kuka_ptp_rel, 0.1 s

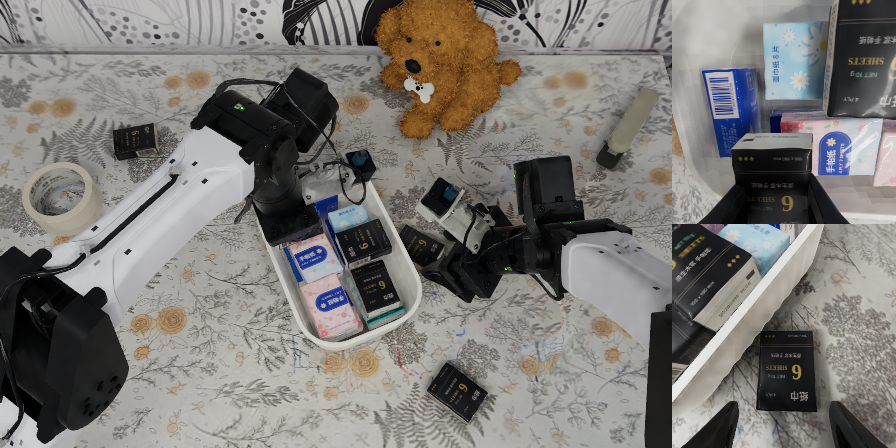R joints 7 109 61 -17 -33 -43, 389 -165 37, 28 58 -76, 85 -52 -8, 66. L joints -33 134 123 -70 3 34, 408 32 88, 12 -10 -99, -92 -39 -7, 38. Camera 52 -39 808, 44 2 -90, 2 -100 -1

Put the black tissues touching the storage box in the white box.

R: PTP_REL {A1 0.22, A2 1.21, A3 -0.02, A4 1.05, A5 0.04, A6 -0.22}
R: GRIP(64.6)
L: PTP_REL {A1 -0.03, A2 -0.10, A3 -1.03, A4 1.18, A5 -0.07, A6 -0.13}
L: GRIP(25.0)
